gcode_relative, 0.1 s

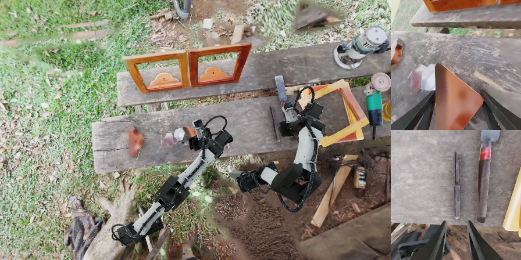R 170 -500 103, 17 -4 -99, -25 -97 -1, 37. L 321 -99 34, 69 26 -68, 11 -96 -26, 75. Camera 154 -36 1093, 17 -7 -98, -38 -92 0

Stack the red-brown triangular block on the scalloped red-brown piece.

T1 G91 G1 X0.0 Y0.0 Z0.0 A0.0 B0.0 C0.0 S37.9
T2 G91 G1 X0.1 Y-0.1 Z0.4 A0.0 B0.0 C0.0 S61.9
